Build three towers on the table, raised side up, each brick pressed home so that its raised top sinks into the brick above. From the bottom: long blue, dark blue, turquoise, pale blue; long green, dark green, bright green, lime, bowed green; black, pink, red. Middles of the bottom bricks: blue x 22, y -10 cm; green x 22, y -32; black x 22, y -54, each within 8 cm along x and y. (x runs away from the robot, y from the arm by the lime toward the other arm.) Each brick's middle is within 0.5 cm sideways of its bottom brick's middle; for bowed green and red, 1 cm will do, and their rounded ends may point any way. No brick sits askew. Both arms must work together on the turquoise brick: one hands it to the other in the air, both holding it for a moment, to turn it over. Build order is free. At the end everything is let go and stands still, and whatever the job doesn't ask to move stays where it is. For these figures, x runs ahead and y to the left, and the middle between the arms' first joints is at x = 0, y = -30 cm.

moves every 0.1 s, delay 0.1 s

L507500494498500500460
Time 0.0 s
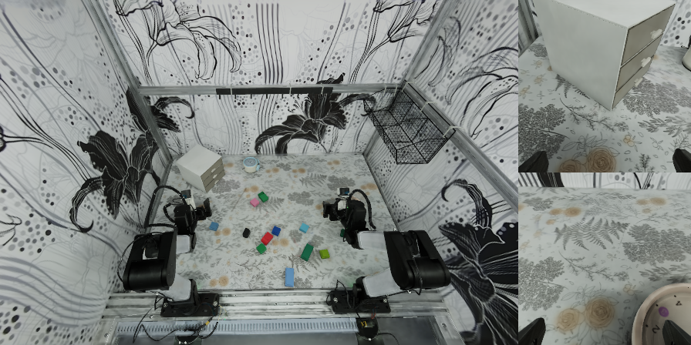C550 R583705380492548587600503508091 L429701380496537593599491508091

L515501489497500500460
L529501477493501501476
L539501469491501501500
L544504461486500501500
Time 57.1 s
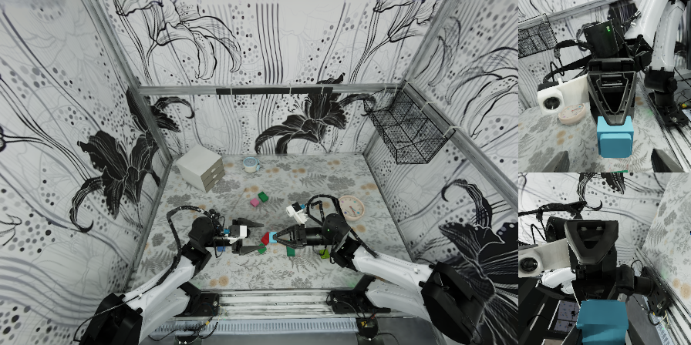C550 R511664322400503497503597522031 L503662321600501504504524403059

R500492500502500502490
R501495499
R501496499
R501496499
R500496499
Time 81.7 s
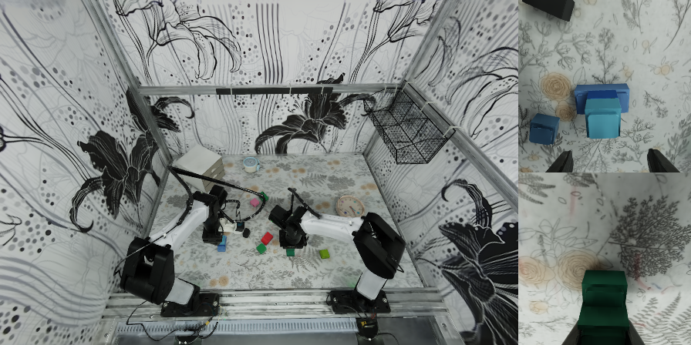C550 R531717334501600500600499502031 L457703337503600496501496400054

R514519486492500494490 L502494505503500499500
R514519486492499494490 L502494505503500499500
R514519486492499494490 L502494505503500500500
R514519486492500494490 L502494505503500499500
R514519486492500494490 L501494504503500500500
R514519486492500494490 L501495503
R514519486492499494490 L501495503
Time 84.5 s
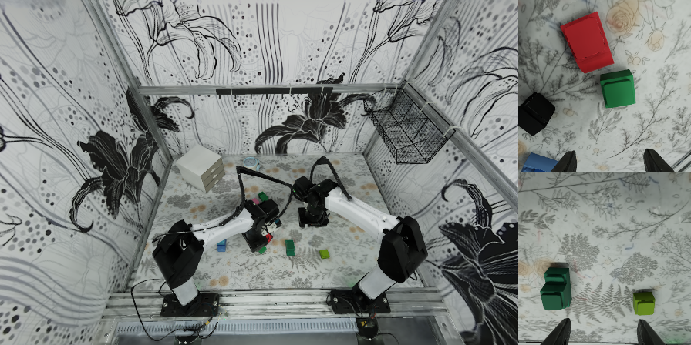C550 R554695349502600499600498504053 L497709331500600499554500416048

R553491529500484502500 L516525503501487501500
R542497524500486502500 L507519504501492500500
R535501522500487502500 L504514503501496500500
R524504516500490502500 L501512501
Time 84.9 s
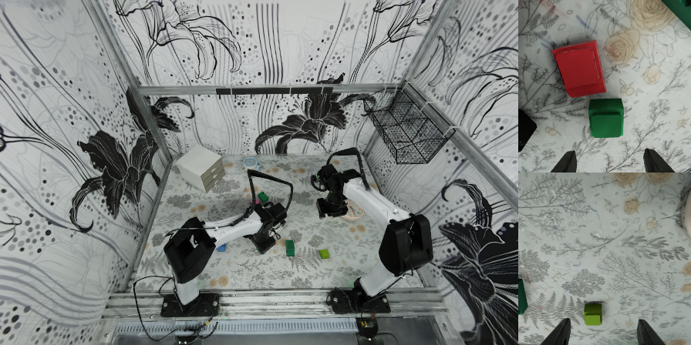C550 R570695357502600497599498512053 L501712332501600500563500422048

R516503515501492502500 L499512500
R508499512502494502500 L498512499
R503496509502495502500 L497512498
R500494507503497503500 L497512498
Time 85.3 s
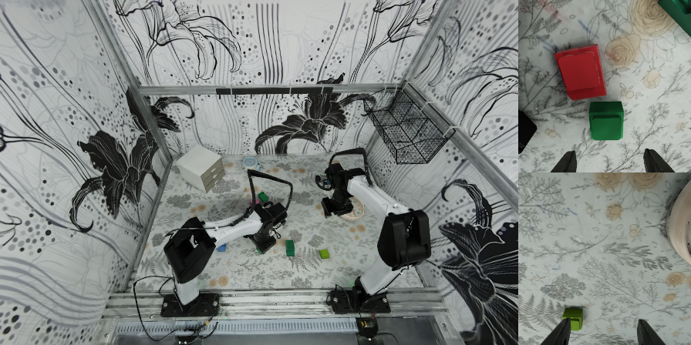C550 R574697359502600496598498517053 L501712332501600501563500423048

R500493507503498503500 L497512498
R500494506503499502500 L497512498
R500494506502499502500 L497512498
R500494506502500502500 L497511498
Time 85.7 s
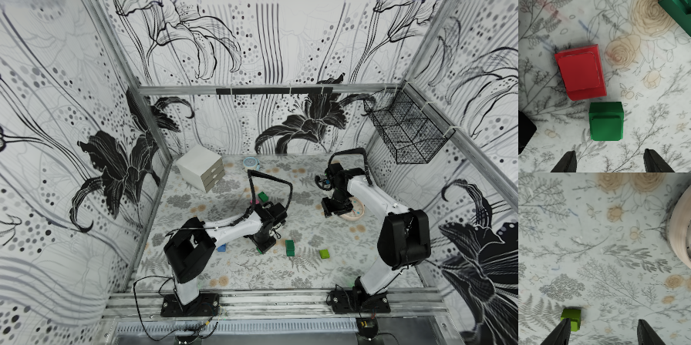C550 R574697359502600496598498519053 L501713332501600500564500423048

R500494506502500502500 L498508499
R500494505502500502500 L499504500
R500494505502500502500
R500494505502500502500
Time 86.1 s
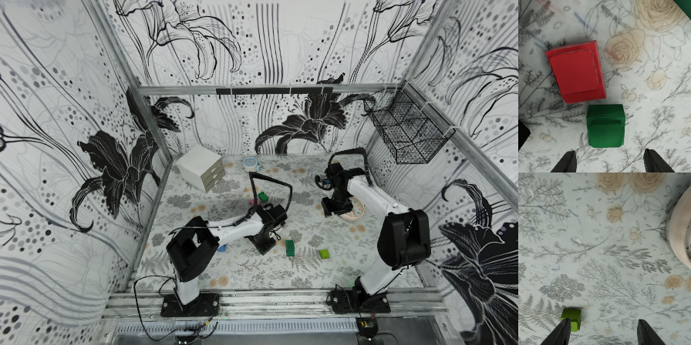C550 R574697359502600496598498519053 L501715331500600500564500423048

R500494505502500502500
R500494505502500502500
R500495504
R500496503
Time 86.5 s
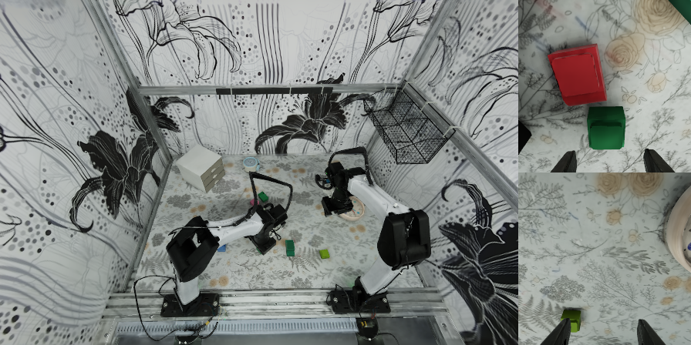C550 R575696360502600498598499518053 L501715332500600500564500423048

R500498501
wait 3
L499503501
L498505501
L499510502500499500500
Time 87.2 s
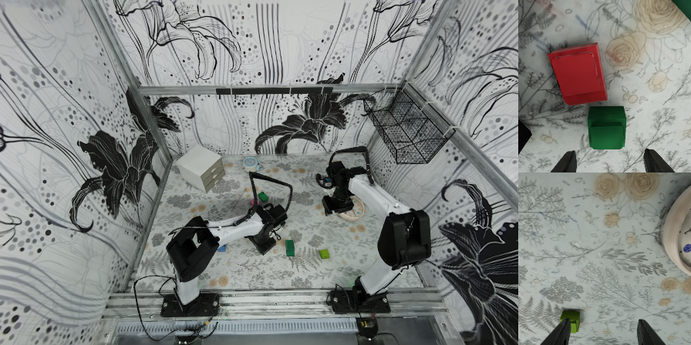C550 R575696361502600498598499519053 L501716331499600500564500423048

L499513503
L501515504
L502515504
L503512504
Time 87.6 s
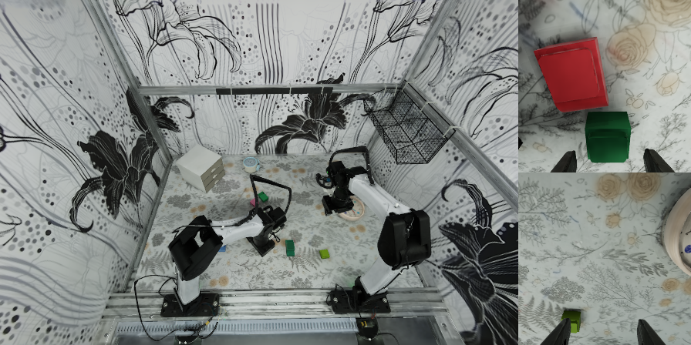C550 R574696361501600498598499519053 L500720331498600499564500423048

L503509504
L503506504
L502504504
L501502503
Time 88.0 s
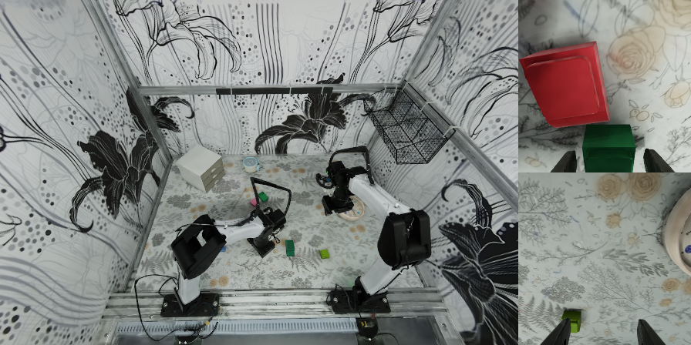C550 R574696361501600498598499519053 L500723331499600500564500423048

L501501503
L501501503
L501501503
L500500503
L500500502
L500500502
L500500502
L500500503
L500500503
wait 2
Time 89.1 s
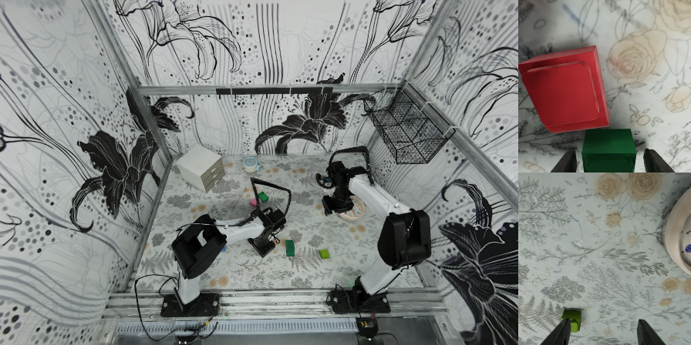C550 R574696360501600498598499519053 L500723331499600500564500423048

L501500501500500500460
L501500501500500500460
L501500501500500500471
L501499501500500500470
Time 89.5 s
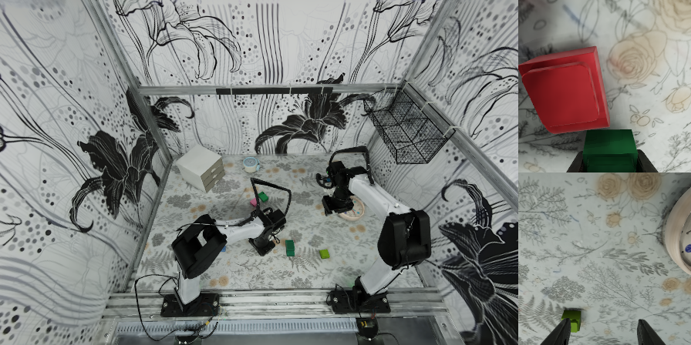C550 R574696360501600498598499519053 L500723331499600500564500423030

L501499501500500500470
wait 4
L501491501
L501483501
L502466500500502500490
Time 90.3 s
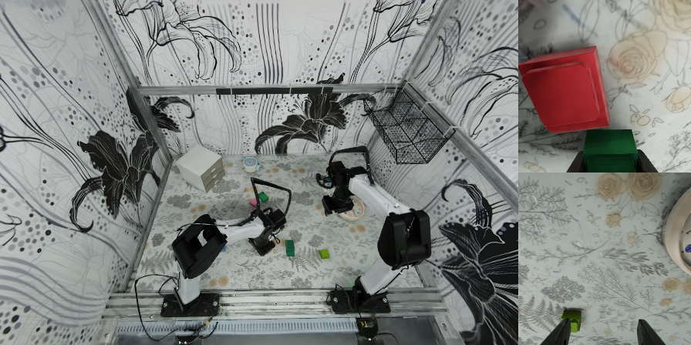C550 R574696360501600498598499519053 L500722331499600500564500423030

L502451500501504499490
L514439500501516499490
L525431499501526499490
L542446498500536499490
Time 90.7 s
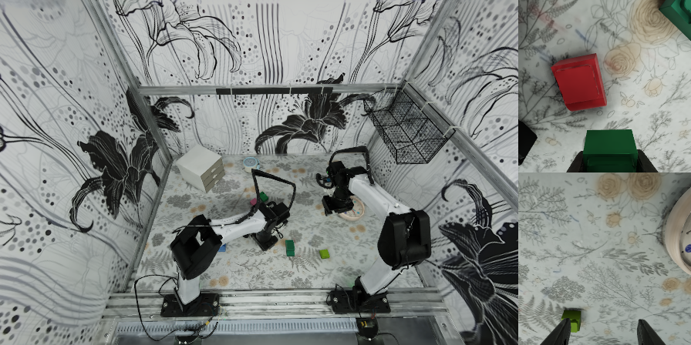C550 R574696360501600498598499519053 L506707335501600502557501418031

L551469493499541502490
L549499489497540506490
L545511490496537507490
L530517493497529505490
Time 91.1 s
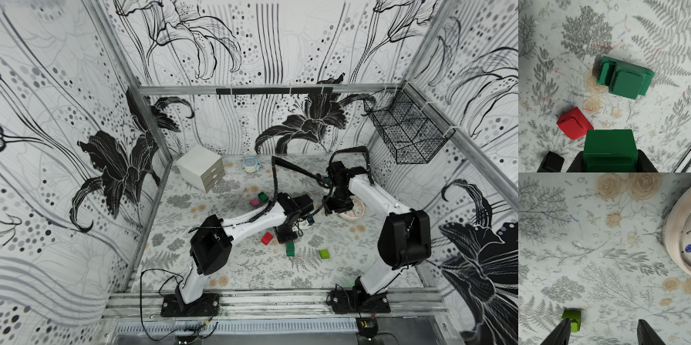C550 R574696360501600498598499519053 L526702334501600502522501402031

L520519496499522502490
L506518496499514501490
L504516498500509499490
L502512499500505499490
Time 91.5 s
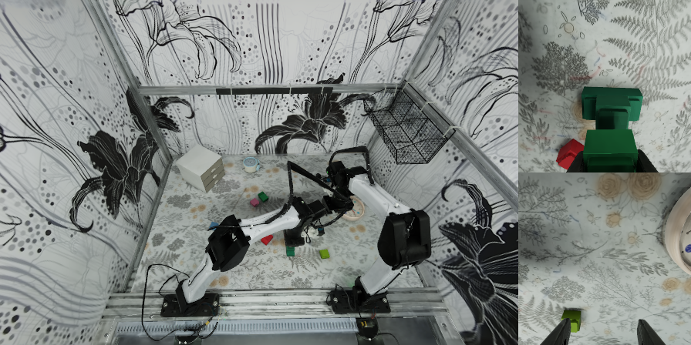C550 R574696360501600498598499519053 L530707333499600500506500400031

L502508498500504499490
L502503499500503499490
L502502498
L501502497
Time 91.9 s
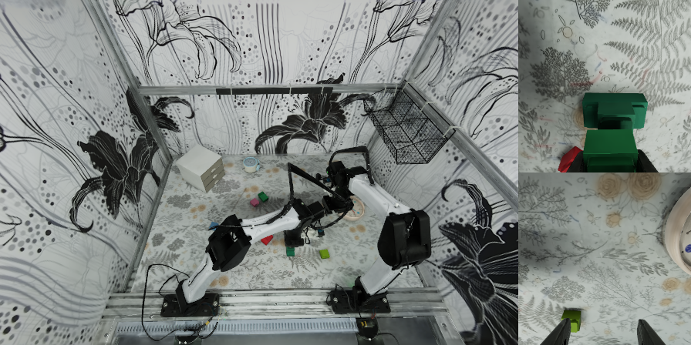C550 R574696360501600498598499519053 L530709334499600501504501400031

L500502497
L500502497
L500502497
L500502497
L500502497
L500502497
L501501498
hold
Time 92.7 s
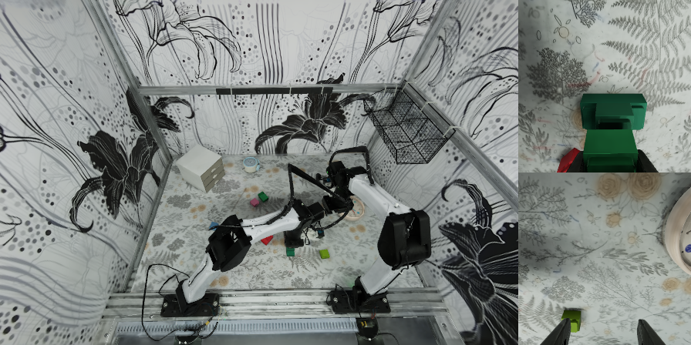C550 R574696360501600498598499519053 L530710333499600501503501400031

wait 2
L501500499
L500500498
L500502497
L500504497
L500504498
L501504499
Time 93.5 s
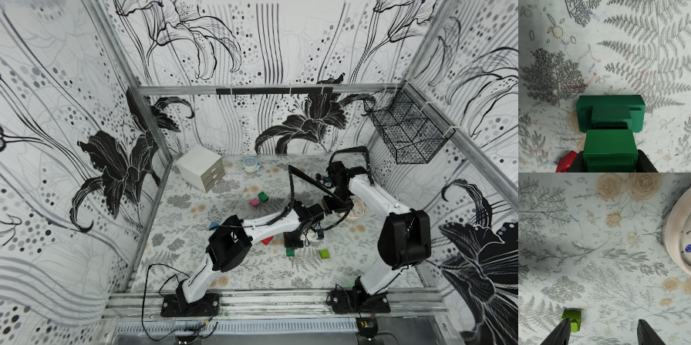C550 R574696360501600498598499519053 L530711333498600501502501400031

L501504499
L501504499
L501503499
L501503499
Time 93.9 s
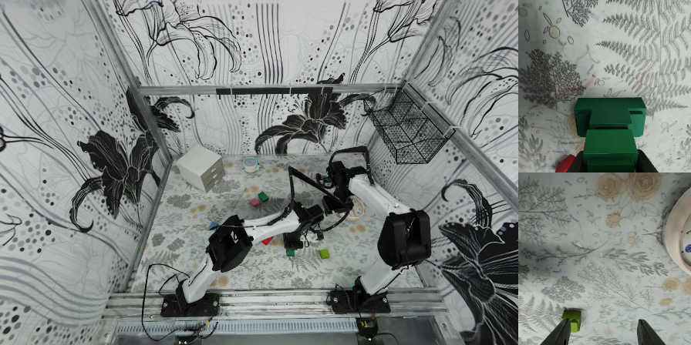C550 R574696360501600498598499519053 L530712333498600501502501400031

L499506498
L498508498499499501490
L496512497498499502490
L494516496497499504490
L494516496497499504490
L495516496497499504490
L495516496497499504490
L495516496497499503490
L494516496497499504490
L494516496497499504490
L495516496497499504490
L495516496497499504490
L497517488495500504490
L499519481492501504490
L499519480492500504490
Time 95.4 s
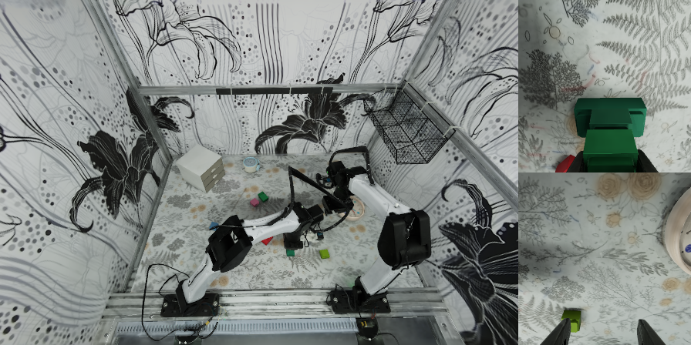C550 R574696360501600498598499519053 L530713332499600501501501400031

L500518482492500504490
L500517482492500504490
L500517482492500504490
L505517494497499501490
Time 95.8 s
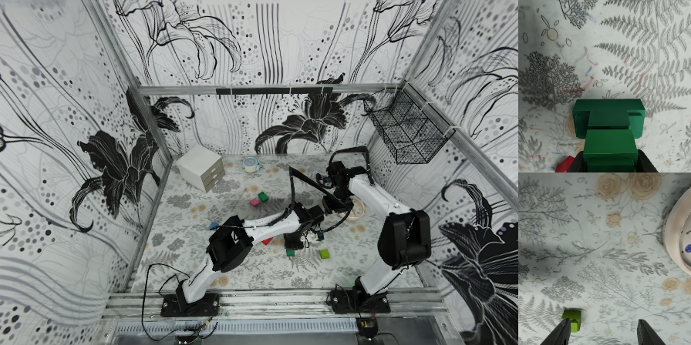C550 R574696360501600498598499519053 L530713332498600501501501400031

L510517507502498498490
L510514508502498498490
L508514507501498498490
L487514496497498506490
L466513485493498514490
L466513485493498514490
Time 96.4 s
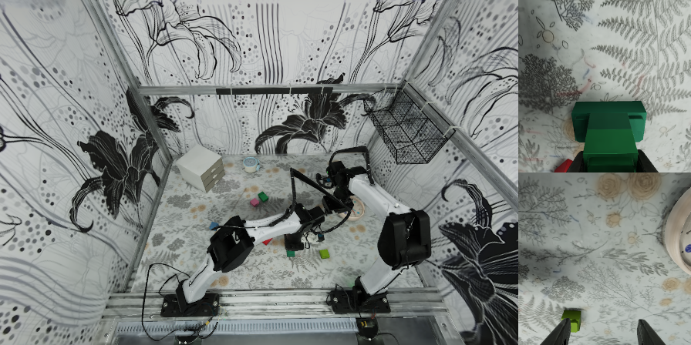C550 R574696360501600498598499519053 L531714332498600501501501400031

L468513486494498513490
L478519492495498511490
L487524496496498508490
L484529495495498510490
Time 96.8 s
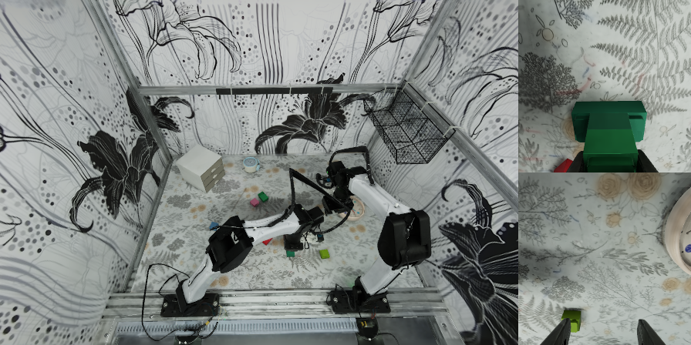C550 R574696360501600498598499519053 L530714332499600501501501400031

L481534493494498512490
L481534493494498512490
L481534493494498512490
L481534493494498512490
L481534493494498512490
L481534493494498512490
L481534493494498512490
L481534493494498512490
L481533493494498512490
L487516499498498507490
L493498505501497503490
L493499505501497503490
L493500503500498503490
L494500502500498503490
L494500502500498503490
L494500502500498503490
L494501502500498503490
L494500502500498503490
L494500502500498503490
L494500502500498503490
L494500502500498503490
L494500502500498503490
L495501502
L497501502
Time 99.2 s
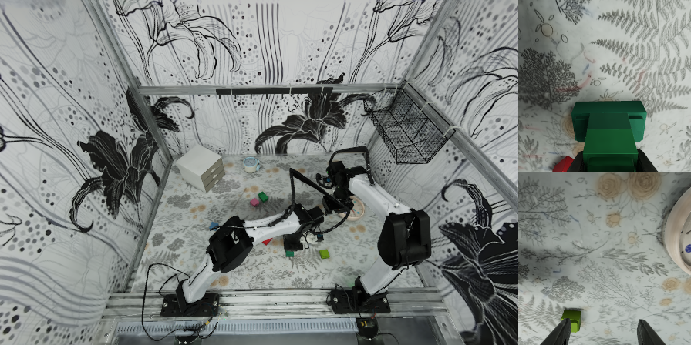C550 R574696360501600498598499519053 L529714332497600501502501400031

L498501501
L498501501
L498501501
L499501501
L499501501
L499501501
L499501501
L499501501
L499501501
L499501501
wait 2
R500500500500500500494 L504496501501500497524
R500500500500500500494 L509491501501500495524
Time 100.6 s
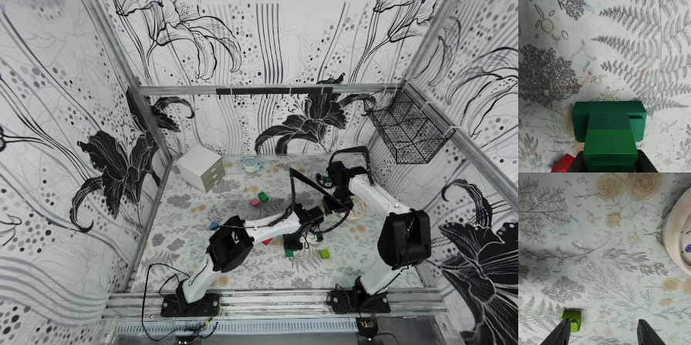C550 R574696360501600498598499519051 L529713332496600501502501400032

L504485501500500497522
L500479499499500500500
R498503493 L498459501499498499500
R496506486 L495443502500496498500
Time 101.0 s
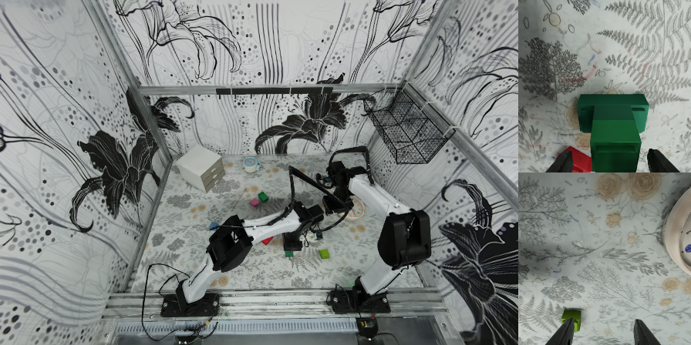C550 R574696360501600498598499519048 L528709333495600501504501400054

R492512471 L472445513500489497500
R489518460500502500500 L450453523499483497500
R483523449 L430465531499477497500
R481526445501504501500 L426472535501474495500
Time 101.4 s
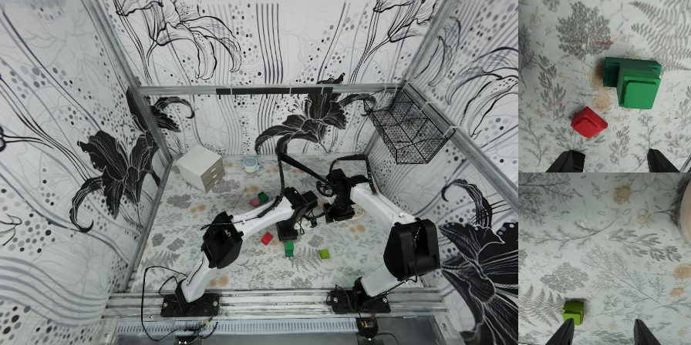C550 R573699348501600498598499519048 L515698342493600499520501402054

R482527448501505501500 L433481532502476493500
R483527453501506501500 L443488531503479493500
R486527464501506501500 L458494528505484492500
R488527473501506501500 L468497525505489492500
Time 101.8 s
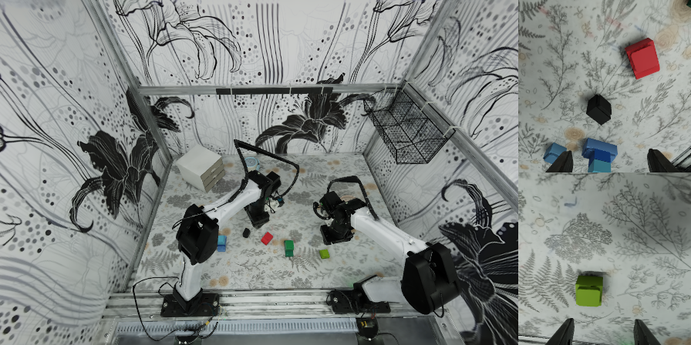C550 R569706332502600498598499518048 L492696351492600496545500411054

R492525485501505501500 L481497518506494492500
R494523494501504501500 L490496514506498492500
R496516499501503501500 L501492508507501492500
R496510500 L507489505507503492500
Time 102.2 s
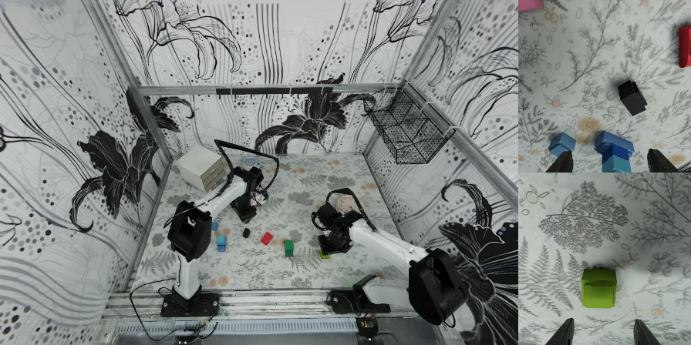C550 R567712327501600499599499514048 L481700357492600494555500417054

R497508499 L510486503506503492500
R498507497 L510486502506503492500
R499507496 L509486502505503493500
R499507495 L509486502505503493500
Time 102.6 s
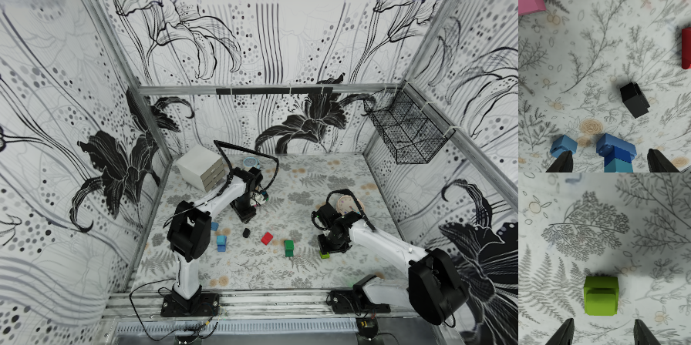C550 R567712328500600501599500513048 L481700357493600495555500416054

R499507495 L509486501505503493500
R499507495 L509486501505503493500
R499507495 L509486501505502493500
R499507495 L509486501505502493500
R499507496 L509486501505502493500
R500505497 L509486501505502493500
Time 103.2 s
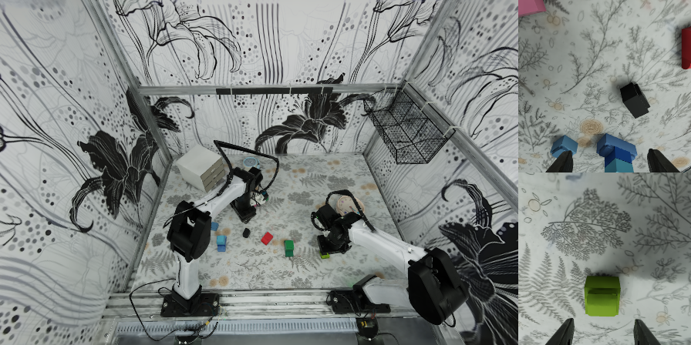C550 R566713327501600500599499513048 L481700357493600495554500416054

R500503499 L509486501505502493500
L508488501505502494500
L506493500503502496500
L504499500
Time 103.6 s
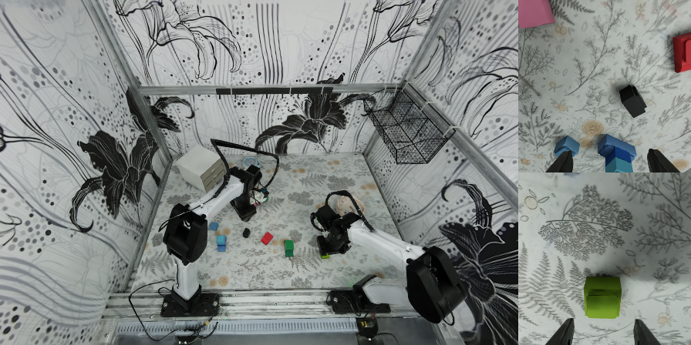C550 R566714327501600499599499513048 L482697358498600500554501416054

R500501498 L503503499
L502503499
L502503499
L502503500
L502503500
L502503500
L502503499
L502502499
L501502500
R500503501 L501502500
R499505501 L501502500
R499510501 L501502499
R499513502500501500500 L501502499
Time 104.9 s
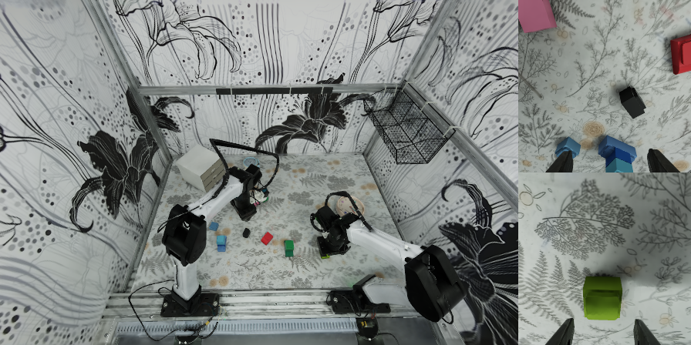C550 R566715326501600498599499513048 L483696358499600501554501416054

R499515503 L501502500
R498515504 L501502500
R498512505 L501502500
R497509505503500501500 L501502499
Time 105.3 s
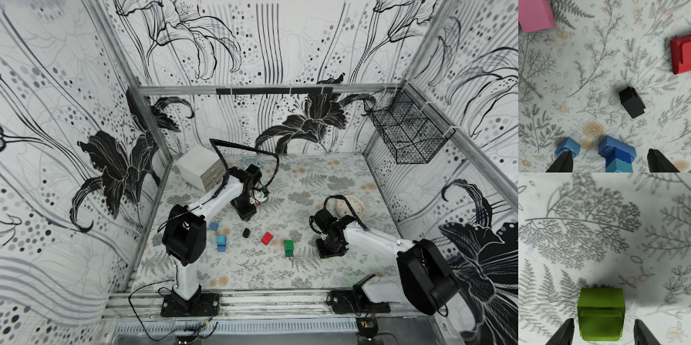C550 R567721326502600497599499513048 L483696358499600501554501416054

R498506505 L501502500
R498504504 L501502500
R499502504 L500502500
R499501503 L500502500
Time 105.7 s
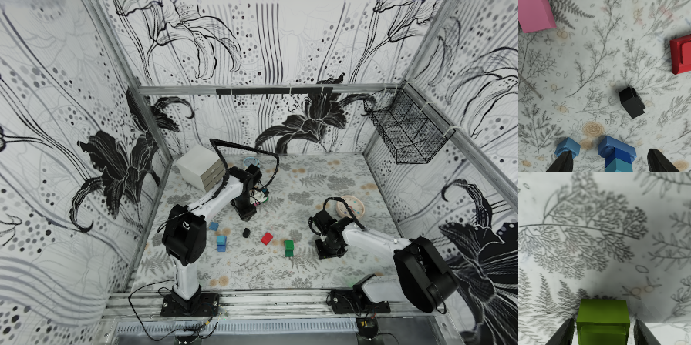C550 R566722326501600498599499513048 L483696358499600501554501416054

R500500503 L501502500
L501502500
L501502500
L500502500
L500502500
L501502500
L501502500
L500502500
L500502500
L500502500
L501502500
L501502500
L500502500
L500502500
L500502500
L500502500
L500502500
L500502500
L500502500
L500502499
L500502499
L500502499
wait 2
R500500500500500501460
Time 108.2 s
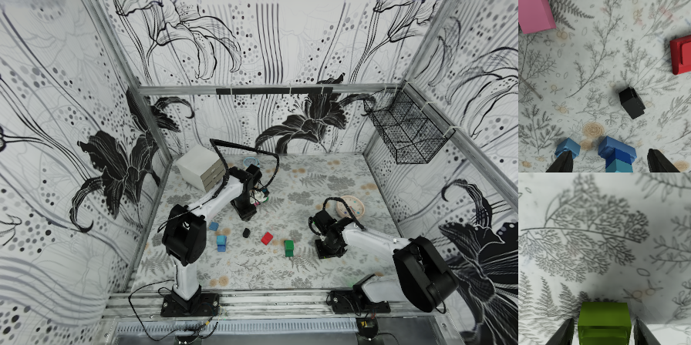C550 R566722326501600498599499513048 L483696358499600501553501415054

R500500500500500500460
R499500500500500500469
R499500500500500500469
R500500500500500500469
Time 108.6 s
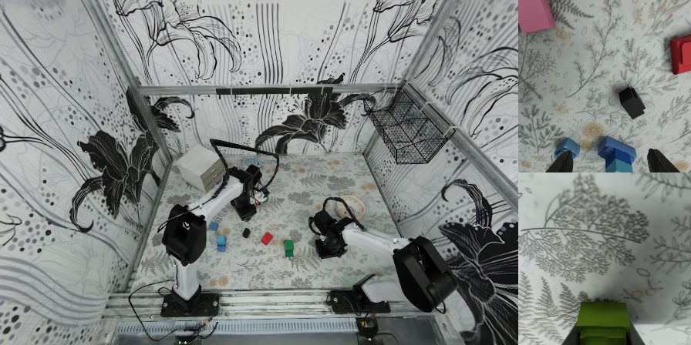C550 R566722326501600498599499513031 L483696358499600501553501415054

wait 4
R499491500
R499482500
R485468503500501501490
R473458504501502501490
R452457504500505500490
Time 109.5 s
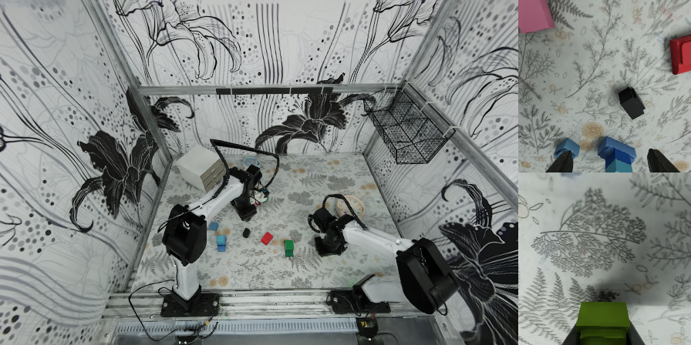C550 R563717328500600500599500513031 L483697358499600500553501415054

R441462502498509499490
R439469500496511498490
R444473500496513498490
R456481499497512497490
